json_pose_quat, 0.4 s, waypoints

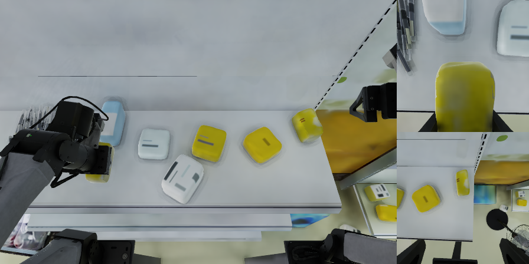R 275 -350 297, 43 3 -90, 2 -100 -2, 92. L 220 296 121, 27 3 -96, -1 -100 -3, 47. Camera -17 31 715, 49 0 -87, 0 -100 0
{"right": {"position": [0.275, -0.350, 0.297], "rotation": [0.015, -0.975, -0.008, -0.220], "gripper": 0.092}, "left": {"position": [0.220, 0.296, 0.121], "rotation": [0.016, -0.990, 0.006, -0.138], "gripper": 0.047}}

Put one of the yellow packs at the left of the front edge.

{"left": {"position": [0.210, 0.334, 0.083], "rotation": [0.014, -0.990, 0.024, -0.139], "gripper": 0.003}}
